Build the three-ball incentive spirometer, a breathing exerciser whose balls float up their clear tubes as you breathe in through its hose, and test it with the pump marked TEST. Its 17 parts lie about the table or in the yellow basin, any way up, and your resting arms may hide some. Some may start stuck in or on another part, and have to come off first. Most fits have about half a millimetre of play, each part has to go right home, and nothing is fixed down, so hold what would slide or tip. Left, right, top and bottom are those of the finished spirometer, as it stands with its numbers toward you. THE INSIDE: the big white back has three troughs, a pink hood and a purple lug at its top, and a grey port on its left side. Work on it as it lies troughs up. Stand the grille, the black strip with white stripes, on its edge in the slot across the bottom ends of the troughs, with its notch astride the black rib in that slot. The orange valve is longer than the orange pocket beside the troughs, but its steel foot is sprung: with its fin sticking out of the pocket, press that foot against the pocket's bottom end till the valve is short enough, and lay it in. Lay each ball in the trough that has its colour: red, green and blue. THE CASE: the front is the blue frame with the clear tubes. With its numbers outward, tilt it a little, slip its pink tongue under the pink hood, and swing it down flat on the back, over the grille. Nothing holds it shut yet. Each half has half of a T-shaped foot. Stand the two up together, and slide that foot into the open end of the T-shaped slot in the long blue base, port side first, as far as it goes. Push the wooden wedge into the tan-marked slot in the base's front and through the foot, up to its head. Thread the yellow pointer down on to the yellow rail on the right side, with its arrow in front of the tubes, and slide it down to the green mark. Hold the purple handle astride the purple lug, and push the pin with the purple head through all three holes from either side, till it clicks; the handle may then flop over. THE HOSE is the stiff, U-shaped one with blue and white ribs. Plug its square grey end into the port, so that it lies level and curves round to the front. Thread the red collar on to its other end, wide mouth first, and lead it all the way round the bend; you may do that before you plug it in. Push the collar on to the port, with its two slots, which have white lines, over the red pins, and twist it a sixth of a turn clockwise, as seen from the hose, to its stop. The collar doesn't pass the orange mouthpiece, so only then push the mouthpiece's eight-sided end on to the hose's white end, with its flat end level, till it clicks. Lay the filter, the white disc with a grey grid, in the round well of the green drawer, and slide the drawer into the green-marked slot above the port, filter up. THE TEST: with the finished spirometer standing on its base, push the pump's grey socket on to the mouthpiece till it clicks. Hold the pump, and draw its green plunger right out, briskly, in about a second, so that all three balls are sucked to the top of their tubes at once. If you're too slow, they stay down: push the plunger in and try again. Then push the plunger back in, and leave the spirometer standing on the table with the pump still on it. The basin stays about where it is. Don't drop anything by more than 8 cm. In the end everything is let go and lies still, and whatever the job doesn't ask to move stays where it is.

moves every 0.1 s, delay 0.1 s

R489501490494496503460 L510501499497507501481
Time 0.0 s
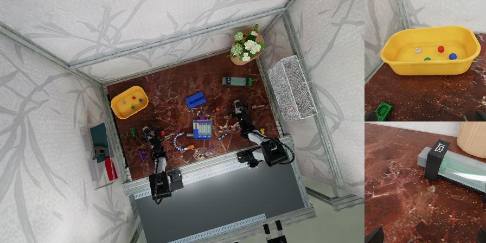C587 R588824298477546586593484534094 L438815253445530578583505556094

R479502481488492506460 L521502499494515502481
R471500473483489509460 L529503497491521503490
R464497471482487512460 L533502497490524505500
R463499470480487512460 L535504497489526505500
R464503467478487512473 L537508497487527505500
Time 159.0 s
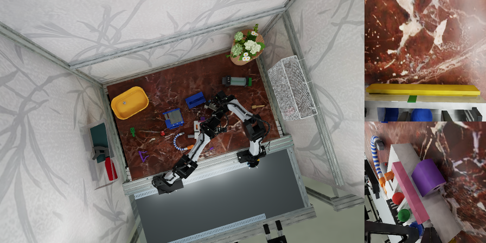C587 R547833263447565445546576546000 L549834250525597500508498400030

R500502502 L477468506506500499470
R500502502 L467468517513500498480
R500502502 L458469521516499499480
R500502502 L454472524517498500480
R500502501 L466476524515499501490
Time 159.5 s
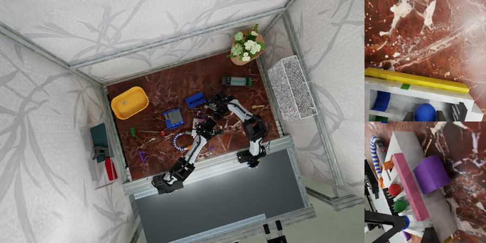C587 R547833264448565445546576546000 L542832248527596501507499400020

R499502501 L469480523514499503490
R499502501 L475481522513500502490
R499502501 L479479520514501500490
R499502501 L479478520514500500490
R499502501 L477478521513498501490
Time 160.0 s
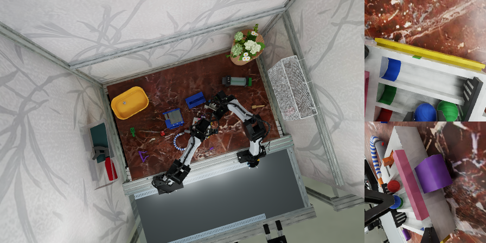C587 R547833264448565446546576546000 L535831250526596508507507400020

R499502501 L476479522512497502490
R499502501 L476481521512497502490
R499502501 L479482518511498502490
R499502501 L478482515510499503490
R499502501 L479482513508498503490
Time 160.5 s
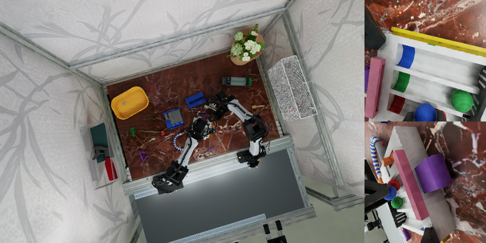C587 R547833264448565446546576546000 L531830253527595515508513401020

R499502501 L480483512507498503490
R499502501 L485483509506499503490
R500502501 L491481509507500501490
R499502501 L492480509507500501490
R499502501 L492480509507499501490
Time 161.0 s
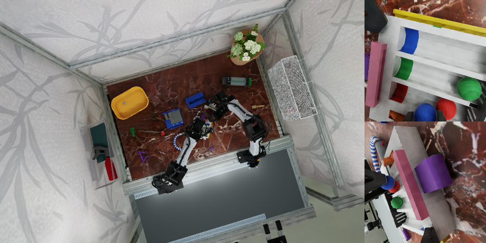C587 R547833264448565446546576546000 L527831254524596516508514401020

R500502501 L494481508506499500490
R499502501 L497485508505499499490
R499502501 L499492505
R500502501 L501498503
R499502501 L502499502
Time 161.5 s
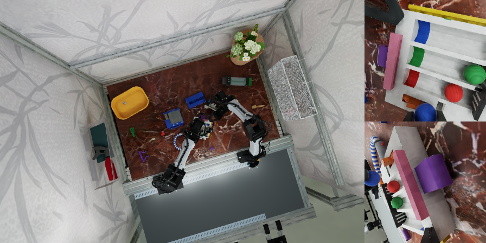C587 R547833264448565446546576546000 L525826255523595521509520402020

R499502501 L502499502
R500502501 L502499502
R499502501 L502499502
R499502501 L502499502
R499502501 L502499502
R499502501 L502499502
R499502501 L502499502
R499502501
R499502501
R499502501 L499502505500506500490
R499502501 L497505509500512499490
R500502501 L495508512499516499490
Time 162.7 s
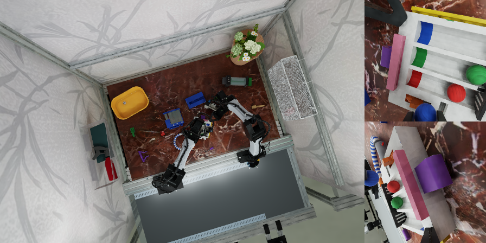C587 R547833264448565446546576546000 L525825257524594522507521403020

R499502501 L494514510498517500490
R499502501 L497516504497515501490
R499502501 L499515499496514501490
R499502501 L500514498496512500490
R499502501 L499513498496509500490
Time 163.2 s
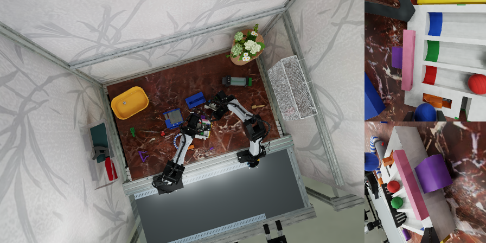C587 R547833264448565446546576546000 L524826263528594521492524403020

R499502501 L499515496495506500490
R499502501 L500516495495504501490
R500502501 L501517494495503500490
R499502501 L500517495496502500490
R499502501 L500516494496502500490
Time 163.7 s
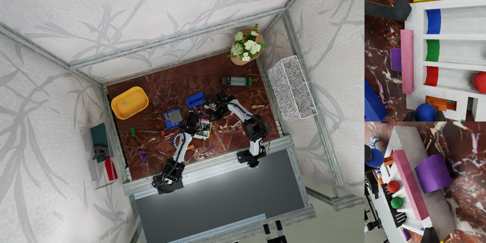C587 R547833264448565446546576546000 L523828264529594519487524404020

R499502501 L500515494495501500490
R499502501 L499515493495501501490
R499502501 L499515492495501501490
R499502501 L499514492495501501490
R499502501 L499514492495501501490
R499502501 L498514492495501501490
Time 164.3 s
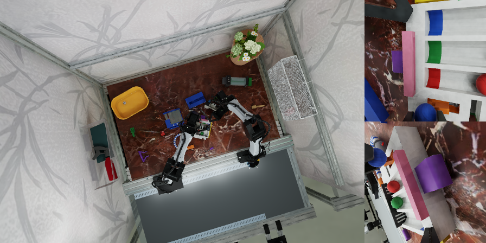C587 R547833264448565446546576546000 L524828265530593519486524404020

R500502501 L498512491495500501490
R499502501 L498509491495500501490
R499502501 L498509491495500501490
R499502501 L497509491495500501490
R499502501 L497509491496500502490
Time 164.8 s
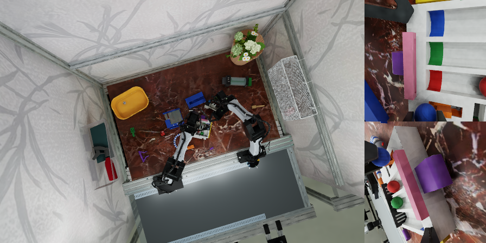C587 R547833264448565446546576546000 L524829265531593519486524404020

R499502501 L498508492496500502490
R499502501 L497509492496500502490
R499502501 L497508492496500502490
R499502501 L497508492496500502490
R499502501 L497508492496500502490
R499502501 L497508492496500502490
R499502501 L497508492496500502490
R499502501 L497502492496500502490
R499502501 L496496492496500502490
R499502501 L497490492496500502490
R500502501 L497485492496500502490
R499502501 L507478485494500502490
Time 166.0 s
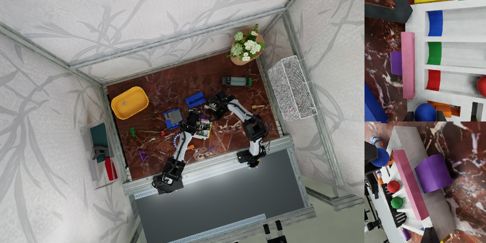C587 R547833264448565446546576546000 L524829264530594517486522404020

R499502501 L518471480492500502490
R500502501 L529476474490501502490
R499502501 L535483471489500502490
R499502501 L532490475490499501490
R499502501 L522488489495497500490
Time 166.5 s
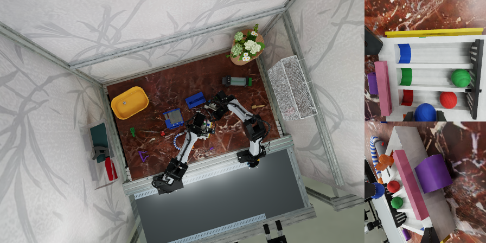C587 R547833264448565446546576546000 L531827254525597500482505402020

R499502501 L519487498499497498490
R499502501 L519488503502497497490
R499502501 L520490504503498496490
R499502501 L521490505504498496490
R499502501 L520491505503499496490
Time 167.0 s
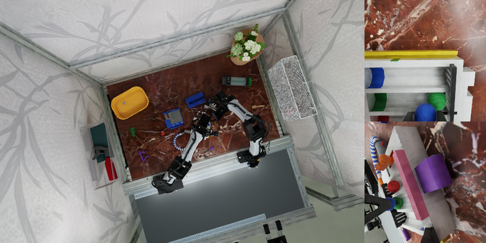C587 R547833264448565446546576546000 L535830248522597491484495402020

R499502501 L519493504503499496490
R499502501 L520494502502500496490
R499502501 L517494500502500497490
R499502501 L516495499501500497490
R500502501 L514495500
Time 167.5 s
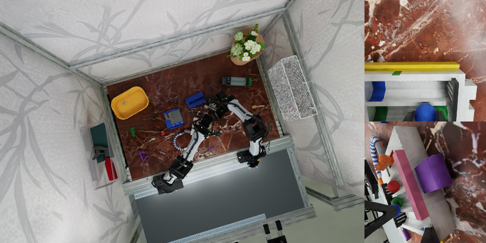C587 R547833264448565446546576546000 L538831248523597491484494401020

R499502501 L514495500501500497490
R499502501 L514495500502500497490
R499502501 L514495500502501497490
R499502501 L514495500502501497490
R499502501 L514495500502501497490
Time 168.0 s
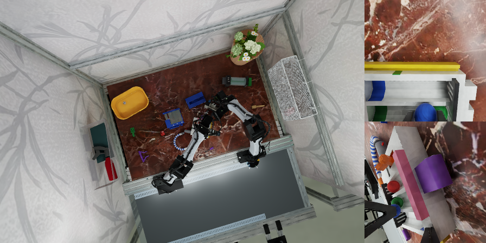C587 R547833264448565446546576546000 L538831248523597490485494401020

R499502501 L514495500502501497490
R499502501 L511495501502501497490
R499502501 L505495505502500497490
R499502501 L499491512504498498490
R499502501 L498490513505498498490
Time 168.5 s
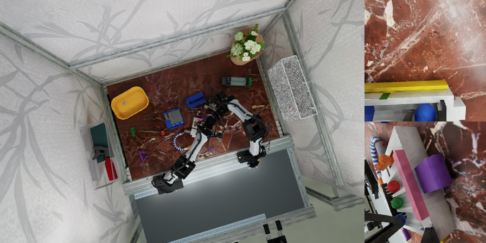C587 R547833264448565446546576546000 L543833244523596487482491402020

R500502501 L497490512505498498490
R499502501 L497491509504498499490
R499502501 L498491506503499499490
R499502501 L500491503
R499502501 L500492502
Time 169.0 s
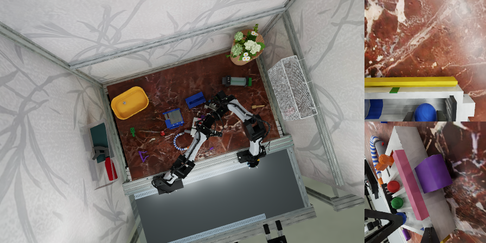C587 R547833264448565446546576546000 L542832246525596489484493402020

R499502501 L500493502
R499502501 L499497501
R499502501
R499502501 L498502499
R499502501 L498502499
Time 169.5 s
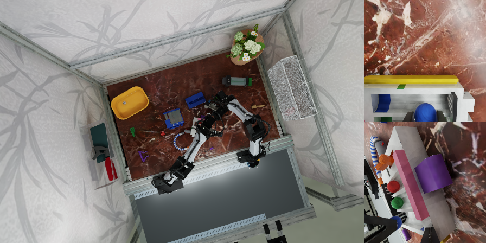C587 R547833264448565446546576546000 L543830247526596492484496401020

R499502501 L499502499
R499502501 L499502499
R499502501 L499502499
R499502501 L499502498
R499502501 L499502498
R499502501 L499501499
R499502501 L499501499
R499502501 L499505499
R499502501 L499507501
R499502501 L498509501
R499502501 L498512502500499501490
R499502501 L498515502
R500502501 L498517502
R500502501 L498515501
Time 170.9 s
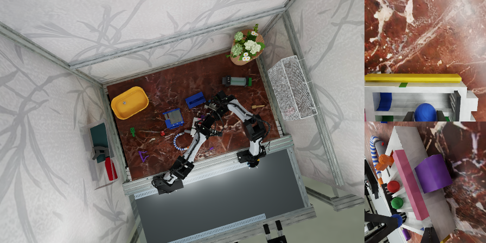C587 R547833264448565446546576546000 L542830248526596493484497401020

R499502501 L498514500
R499502501 L497514499
R499502501 L497514498
R500502501 L498514498
R499502501 L498514498
R499502501 L498513498
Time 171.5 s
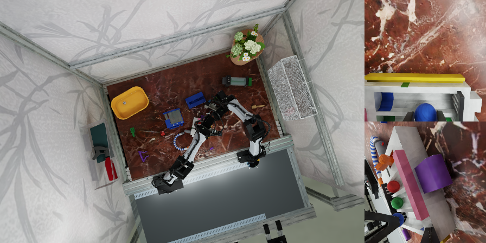C587 R547833264448565446546576546000 L542831248526596493484497401020

R499502501 L498510498
R499502501 L498508498
R499502501 L497507498
R499502501 L496505498
R499502501 L495503498
